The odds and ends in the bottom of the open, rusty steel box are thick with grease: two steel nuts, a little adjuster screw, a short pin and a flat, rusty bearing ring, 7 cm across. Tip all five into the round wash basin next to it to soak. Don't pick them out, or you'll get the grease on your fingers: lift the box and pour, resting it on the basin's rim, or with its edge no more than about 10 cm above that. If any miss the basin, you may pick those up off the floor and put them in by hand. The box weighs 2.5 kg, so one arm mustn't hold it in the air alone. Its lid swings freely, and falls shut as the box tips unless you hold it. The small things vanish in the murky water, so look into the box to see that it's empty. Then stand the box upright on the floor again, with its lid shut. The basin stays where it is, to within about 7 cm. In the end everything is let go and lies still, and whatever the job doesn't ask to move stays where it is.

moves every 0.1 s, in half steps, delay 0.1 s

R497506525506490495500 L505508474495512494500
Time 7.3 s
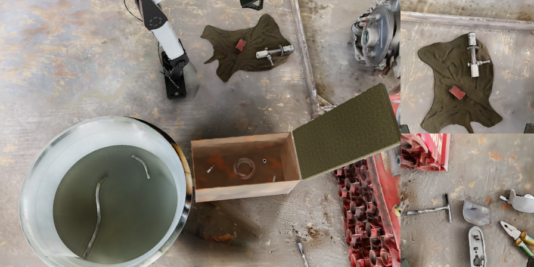C568 R569725230547588508513502401092 L537725451549587510515503401092

R495514549513478487500 L510514447491524485500
R489516571519468483500 L515516425486534478500
R485510585523462480500 L514510411482542473500
R484508591524460479493 L515508405482544473494
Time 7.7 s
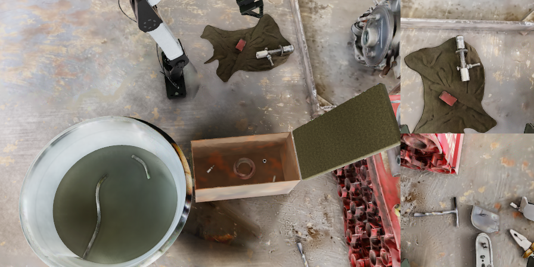C568 R569729236551585516522505403092 L539729445554584502506498400092

R485510592524460479493 L517512401480544475494
R485514592525460480494 L519512400480544475495
R484512593527460482500 L517512401480544475500
R482514595525460483500 L516512399479544476500
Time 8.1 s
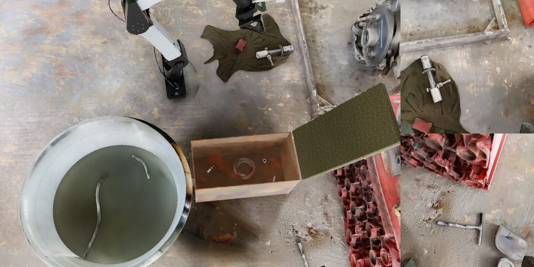C568 R568732249556575535541511410084 L543732432563576483485491402085

R481514593525460483500 L515512398479544476500
R480514591525462483495 L515512398479544476494
R480514591525462486495 L513514399480544477494
R482506565518472491500 L502506428483532485500
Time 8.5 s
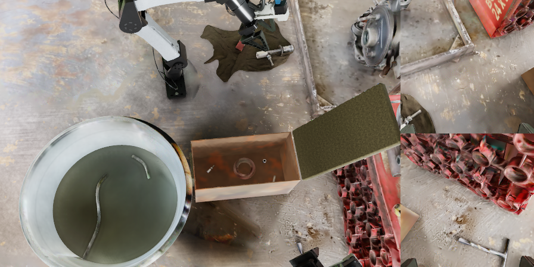C568 R568736264555563556562514423079 L548737415567563461459487409080

R482508562519474493500 L502506430485532487500
R487506571521472489500 L510504421483534481500
R482506559518476494500 L504504434486530485500
R482510562518476497494 L505514431485530491493
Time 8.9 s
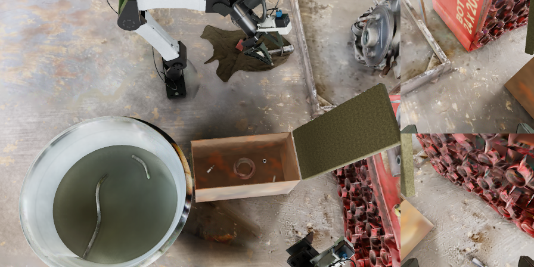C568 R567739274550555567573515433079 L550739405565554447445486418080

R491510570518472491494 L517514424485532487493
R488512560516476495500 L511516433485528491500
R491522560514474499500 L511522433485530494500
R495518569518472494500 L519516427484532489500
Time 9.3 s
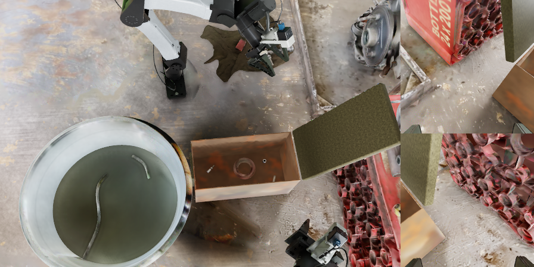C568 R568740283546545576581513443073 L555741396562545437434488426073

R495518562515474496500 L514516433485528494500
R492524562513474500493 L510524431486530495493
R495518562515474496493 L514516433485530491493
R495518562513474497500 L514518433487530493500
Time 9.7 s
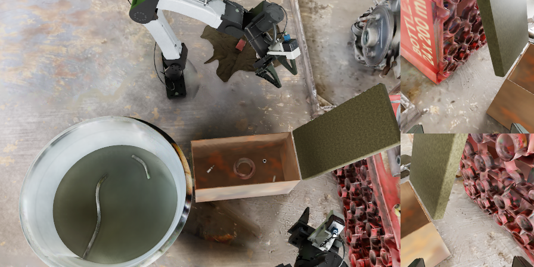C568 R570742293539535585589510455067 L561743386556536426423491437067

R489518541508482504500 L502518453490522500500
R490514536508484504500 L499512460492518499500
R491506535510486500500 L502504463491518495500
R493510533508484501500 L503508462490518497500
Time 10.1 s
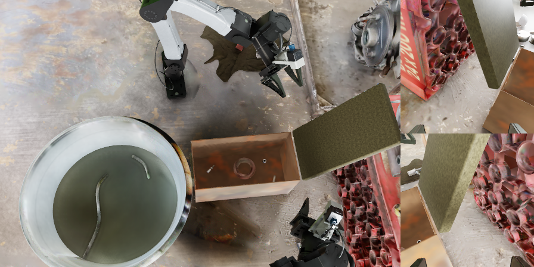C568 R571744298534532589592509461067 L563745380552532421418491443067

R490514530505486504500 L502512466492516499500
R492510526505488504500 L500506470493514500500
R491506525506488501500 L498502474494514499500
R491504522506490501500 L500500474493514498500
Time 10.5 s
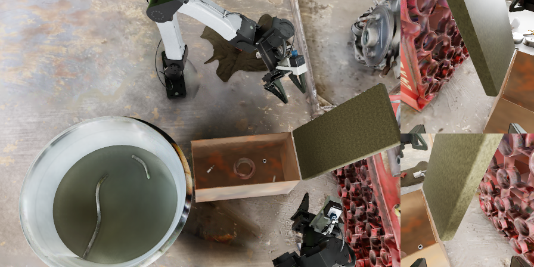C568 R571746302530529591594509466067 L564747376548530417415491448067

R491506522506490501500 L502496473494512495500
R491508522505490504500 L502494473494512495500
R491510517504490505500 L499492478495510496500
R490506513502492506500 L499490486496508498500
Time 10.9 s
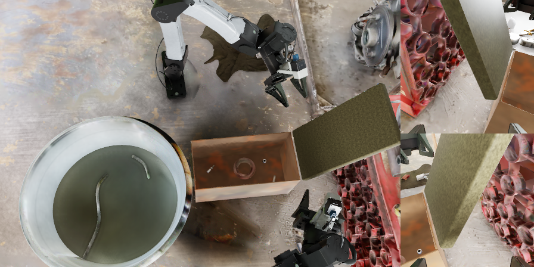C568 R572746304528527592595508469067 L565749374545528415413492451067

R489500509502494503500 L497486487496508498500
R489498509502494503500 L499486488496508498500
R490498507502494503500 L499486488496506498500
R490498507502496503500 L499484488496506498500
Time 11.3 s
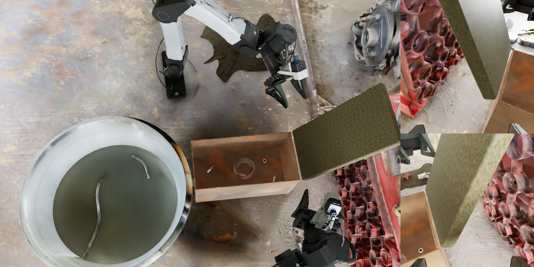C568 R572747305527527593595508470067 L565749373544528415413491452067

R493500508 L500482490496504498500
R496500505 L502484493498504497500
L502488496
L502494499
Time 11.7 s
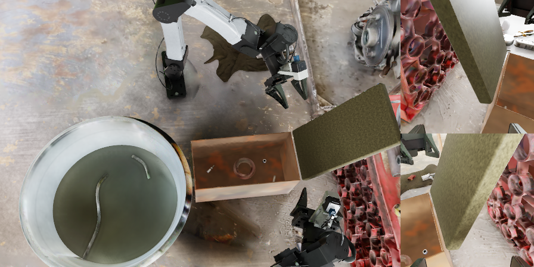C568 R571747306525526593595510472067 L565748372542527413412491454067

hold
hold
hold
R502506503511494504493 L505504496487504500493
R504510505523488507493 L507508492476510501493
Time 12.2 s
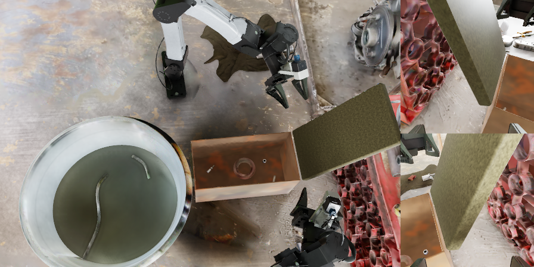C568 R571746306525523594596508473063 L566745371542522412411494455063

R503522508528484516494 L503528488468516514494
R502528509530482525500 L495552481468520527500
R504524522529480528495 L500558470468520534500
R507524532527480532500 L503554458468520534500
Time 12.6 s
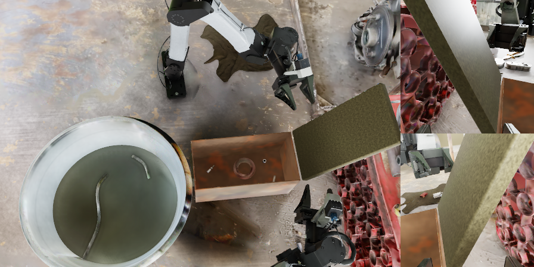C568 R572747310516506598598511483056 L569744367535505407407494464058

R509522548516486531500 L508546441477514536500
R511512557510492525500 L510536431486510534500
R514486557509496511500 L515508441490504520500
R515472552508498501506 L516492455493500508500
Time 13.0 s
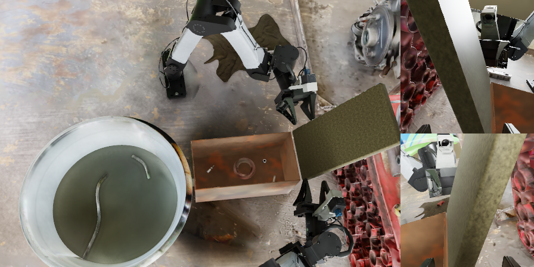C568 R572753317506499600596526494054 L570751357525498403405479476058

R516476543507500500506 L516496465495498506500
R513478540506500498500 L514500469496498505500
R514480535 L513504475496498505500
R515478529506502498500 L513504480498496504500
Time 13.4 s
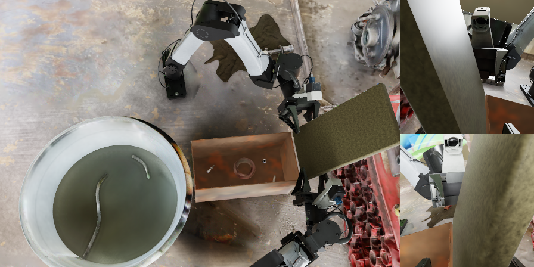C568 R571752324502498600596527499059 L571749350521495402405477481058

R511478521508498497514 L507504487498500504516
R508480517508496497514 L501502492495504504516
R501482512507492500506 L497502492495508504508
R495480514509488498500 L491506492495510506500
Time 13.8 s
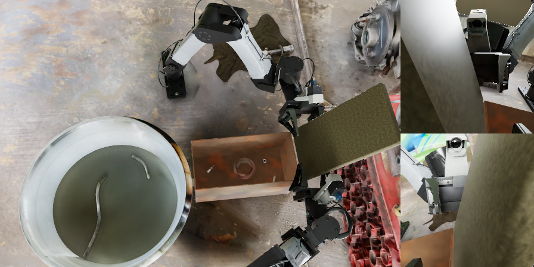C568 R570751327499495600596527502073 L571748347518493402404478484073

R494482512507488500500 L488506491496512505500
R499484511504490499500 L492508493498508507500
R503484508 L496508498499504506500
R508482507 L499506498
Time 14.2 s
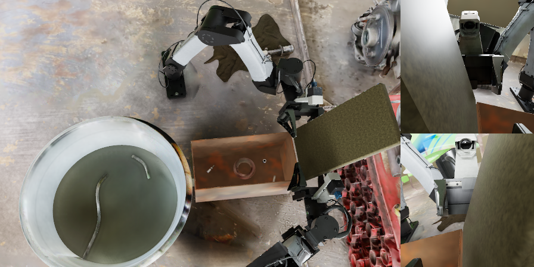C568 R569751327494493600596528508073 L569748346513491401403477490073

R509482505 L500506500
R512484506 L502506499
R512484506504502495500 L503506500
R510488503 L503506500
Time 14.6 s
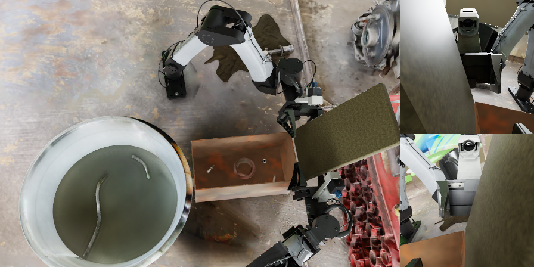C568 R569750328492492599596527510073 L569748346512491401403476490073

R506492501 L503504500
R506496501
R504498499
hold
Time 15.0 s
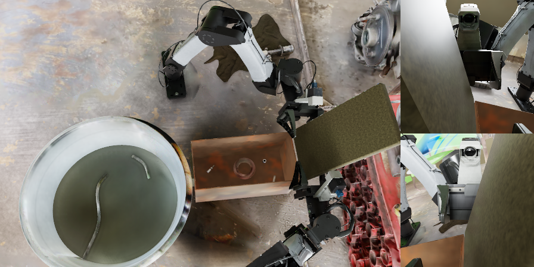C568 R569749328492492599596526510073 L569749346512491401404476490073

hold
hold
R503500500500502500460 L500502500501498502460
R503500500500502500460 L500502500501498502460
R500498500500500500473 L500502500501498502474
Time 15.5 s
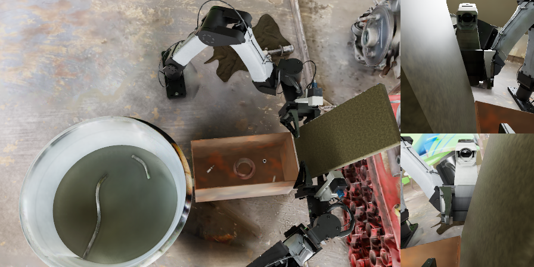C568 R571749328495492600596527507043 L570749346513491401404475489043

R487496500499494498490 L493502500500504500491
R486498501499494498495 L492502499502504499495
R484498499499494498500 L490502500
R484498499499494498500 L492502499
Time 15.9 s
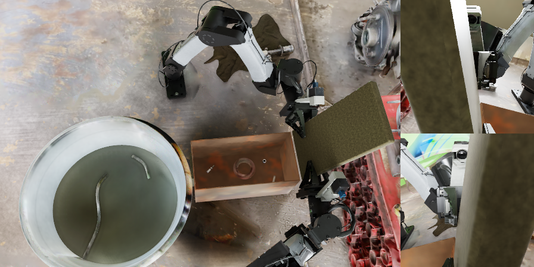C568 R572749328497491600596527505025 L571749346515491402404475487026

R487498500499494498500 L492502499
R487498500499494498475 L492502499502504499474
R489496499502496499475 L492502499502504499474
R496500501500500497481 L498504501500500497482
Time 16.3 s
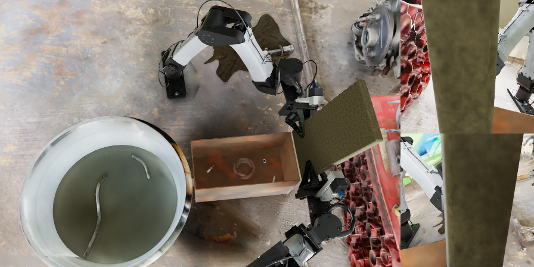C568 R570749328492492599596527510019 L569748346512491401403476491018

R503502500500504500481 L506506501500496503483
R503502500502504499481 L506506501500496503482
R516470498502502499490 L518472507
R526438495 L530438512498498501490
R528404496 L530402512
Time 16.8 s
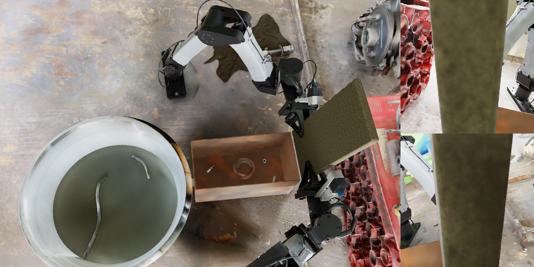C568 R570749328493493599595530509019 L569748346512492401404473491018

R525368496507500490490 L525368509495498491490
R518334497513502480490 L516334508493496481490
R512334496519504473490 L512334509488494471490
R508336494526506465490 L509336511483492462490
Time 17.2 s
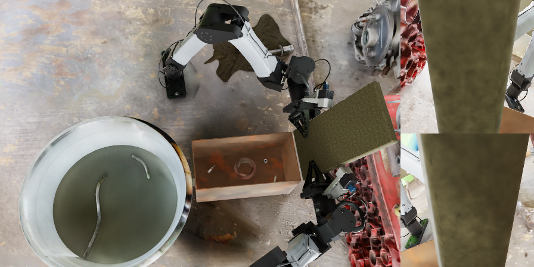C568 R572748328490502599589544508019 L572748346509500400409458492018

R508348494528506464490 L509348511484492459490
R508352494528506464490 L509352511483492462490
R508352494528506464490 L509352511482492461490
R508352494528506464490 L509352511482492461490
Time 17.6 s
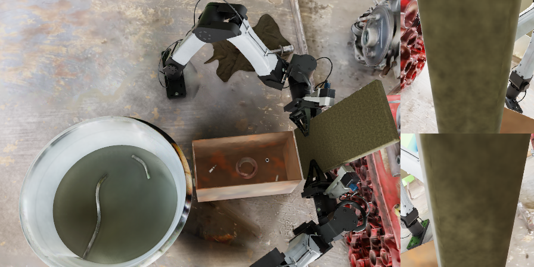C568 R573747328490502600590544508019 L572747346509500400409459492019

R506358495526506465490 L505358509485492464490
R504340495522506470490 L502338509486492465490
R501334494518504474490 L500330507489494473490
R496342495513502480490 L498338507491496479490
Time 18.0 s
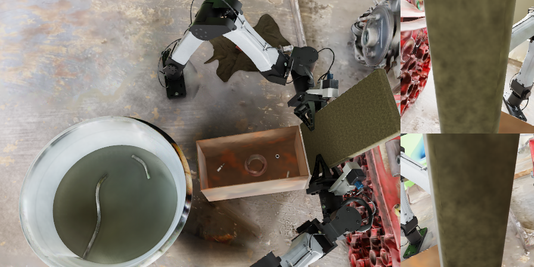C568 R574734328492496600594533509019 L573733346511495401405471491018

R494362495506500495490 L495356506494498495490
R491378495503500508490 L492372506495500509490
R477384493501498512490 L478376501494500515490
R465384491502496509490 L466376498494500512490
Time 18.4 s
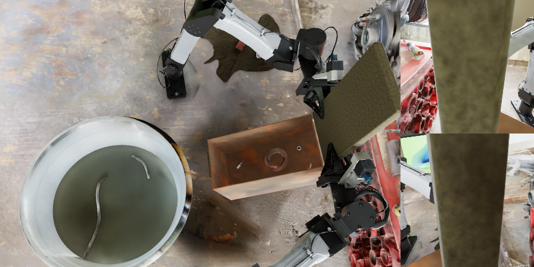C568 R575712328492493599598516509019 L573712346511493401401488490019

R446384486503496500490 L448376498495498504490
R433384481504494495490 L434378493496496495490
R420386478504494489490 L420378488497494490490
R416388476506494485490 L416380486497494487490
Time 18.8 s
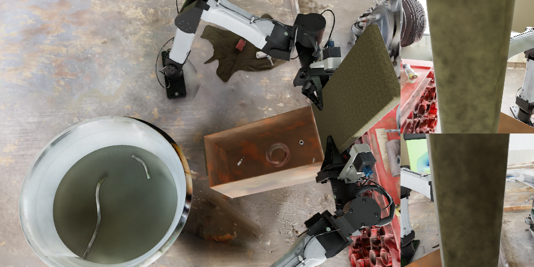C568 R567696326490493599599507511019 L565696344511493401401497489019

R413388476505494484490 L412380484498496484490
R412388477505494481490 L412380484497496482490
R406386476506494478490 L405380485497496480490
R402390477506494478490 L399384484499496478490
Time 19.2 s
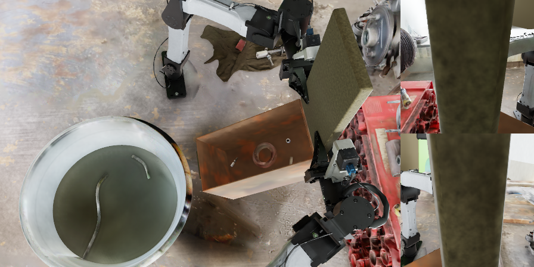C568 R556682323487493599599494513019 L554682341512494401401510487019

R392396477506494475490 L393390482499496476490
R388404476508494474490 L387398481498496474490
R397424478508494474490 L397418481498498474490
R410440481506494475490 L408434482499498476490
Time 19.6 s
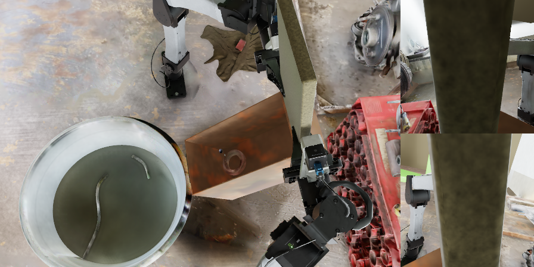C568 R539667319483494598597479515019 L537667337514494401404525485019

R423450486506496478490 L423444486499498478490
R420466488506496478490 L419460487499500478490
R416478489507496480490 L413472486499500478490
R434486493506496485490 L434480490498500484490
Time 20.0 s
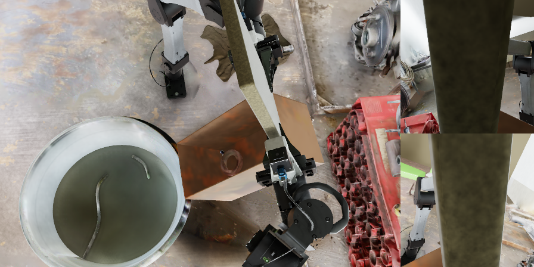C568 R524660315482494598592465515019 L522660333514495401409538485019

R444514496504496489490 L444508493499500488490
R449544499501496492490 L448536495498502491490
R443552498501496489490 L441546492501502489490
R440546498502496486490 L438540492502502486490
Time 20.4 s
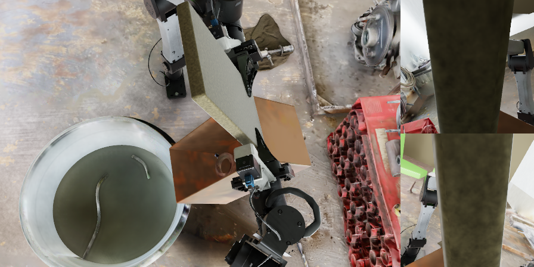C568 R516662314481494598591460515019 L514662331514494401411543485019

R438530498503496478490 L437522493503502478490
R439520499504496469490 L437512493504502469490
R428512498505494464490 L425504492505502464490
R419512497504496459490 L416504489508502461490
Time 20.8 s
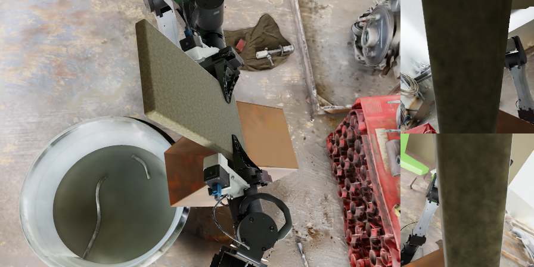C568 R506664312480493598585449514019 L504665329513493401417554486018

R436514499501496469490 L431506493507502470490
R436514499500498470490 L431506493508500471490
R428514498498498471490 L424506490509500473490
R424512496498498471490 L419504490509500473490
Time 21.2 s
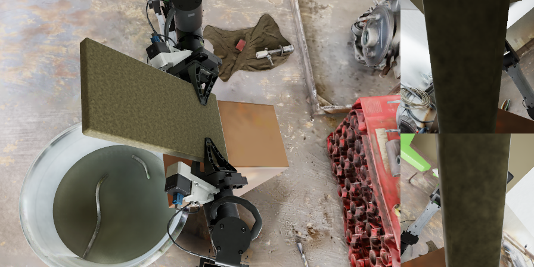C568 R492663309477493597572432512019 L490663327511493401430571487019

R422518497497500470490 L417510488509502473490
R419522497498500468490 L415514488509502473490
R415526495500500467490 L411518486510502470490
R439526499496500475490 L436518489509502478490
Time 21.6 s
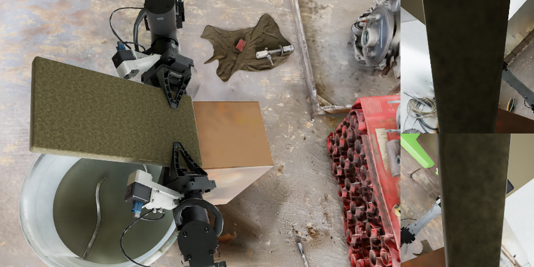C568 R478664307476494597560421510019 L476664325511495401442581489018

R439530499498500474490 L433520489509502478490
R426532496499500473490 L422524487509504475490
R411536496500500470490 L408528485509504473490
R432532500499500476490 L429524489509504478490
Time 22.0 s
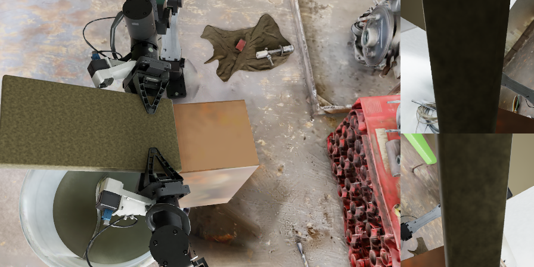C568 R468666305476496597550414509019 L466665323511496401453588491019

R432536500499500473490 L427530491509504478490
R420542498500498470490 L417536488509504475490
R405550495500498467490 L403542486510506470490
R424544500499498473490 L423538491509506475490
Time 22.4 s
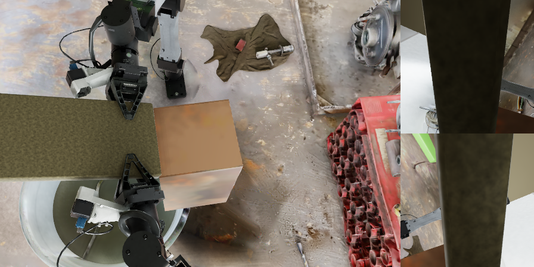C568 R458668303475497597539408507019 L456668321512497401464593493019

R424550500500500470490 L421546490510506474490
R415560498500500467490 L413554489509508473490
R401570496500498464490 L398564485511508469490
R419564497498498468490 L416558489512508476490
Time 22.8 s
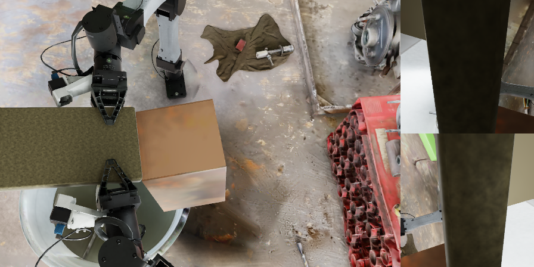C568 R450671302476497597530405504019 L448671320512497401474596494019

R418570495497498467490 L415564488513508475490
R410578494499498466490 L406574486514508472490
R393590492499498460490 L392586485514508466490
R412582494496498465490 L411578486514510472490
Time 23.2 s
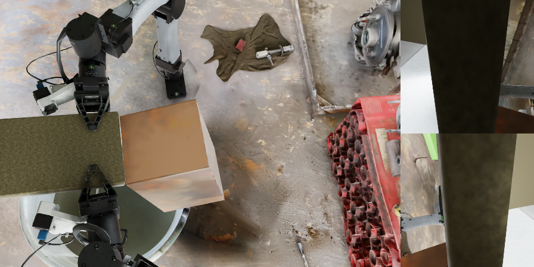C568 R442675301476497597519402501019 L439675318512497401485599495018

R414590493496498462490 L411584486515510471490
R410598491498498461490 L407594484516510468490
R393614489497496457490 L393610482518510464490
R410606491495496461490 L407600484518510468490
